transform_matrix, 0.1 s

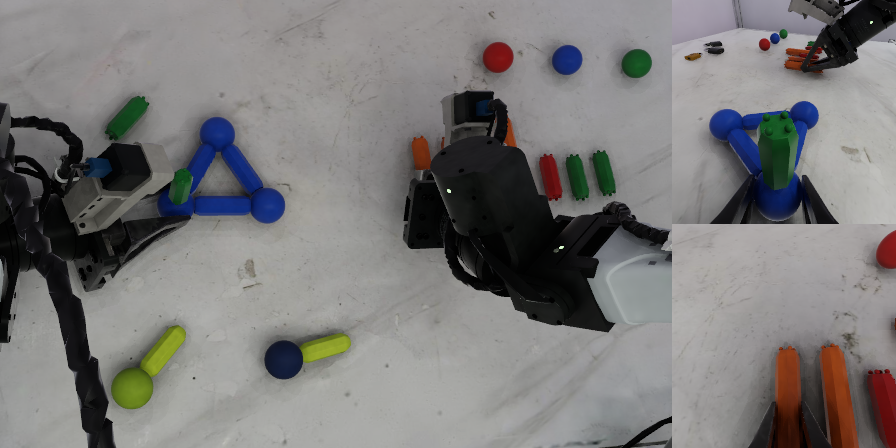R 320 -139 14, 70 -1 -71, 1 -100 2, 17. L 291 120 24, 30 -92 -23, -95 -31 1, 33. Camera 3 201 728, 34 -30 -89, -11 -95 27
right matrix: 0.711 0.013 0.703 0.320 0.026 -1.000 -0.008 -0.139 0.703 0.024 -0.711 0.014; gripper: 0.017
left matrix: 0.086 -0.950 0.301 0.291 -0.219 -0.312 -0.924 0.120 0.972 0.014 -0.235 0.024; gripper: 0.033

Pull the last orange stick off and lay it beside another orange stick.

right matrix: 0.707 0.006 0.707 0.322 0.014 -1.000 -0.006 -0.139 0.707 0.014 -0.707 0.015; gripper: 0.000
left matrix: 0.089 -0.932 0.351 0.301 -0.231 -0.362 -0.903 0.127 0.969 -0.001 -0.248 0.024; gripper: 0.000
